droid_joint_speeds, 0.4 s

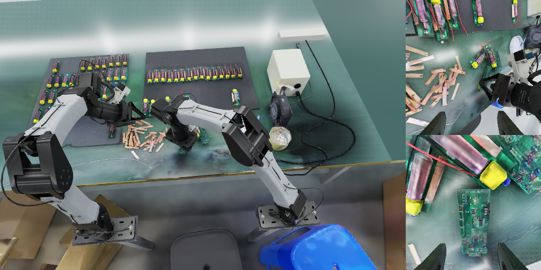R joints 50 134 110 -67 1 87, 288 35 35, 0 -1 -100, -60 -80 1, 57. L joints -1 98 73 -51 42 -2, 349 189 152, 17 -67 -73, -15 -75 65, 58. Camera -134 -18 870, 48 -3 -87, -8 -100 -1

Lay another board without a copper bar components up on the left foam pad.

[0.00, 0.02, -0.06, 0.08, 0.00, 0.00, 0.37, 0.00, 0.00, 0.00, 0.00, 0.00, 0.00, 0.37]
